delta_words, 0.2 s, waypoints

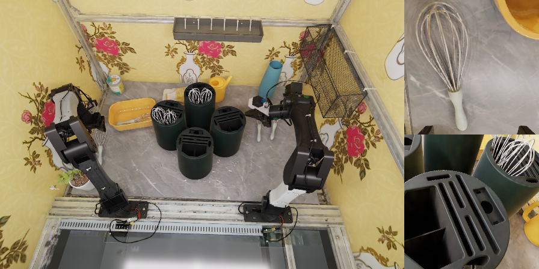R 194 690 534, -82 49 29, 17 -27 95, 1. L -479 817 534, 8 100 1, 99 -8 8, 61. Camera 941, 1 85 53, 100 -1 0

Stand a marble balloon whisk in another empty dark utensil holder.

R right 3 up 4 near 7 tipnear 3 ccw 1 tipleft 3 open 1 L left 17 down 5 near 8 tipnear 4 ccw 5 tipleft 3 open 1
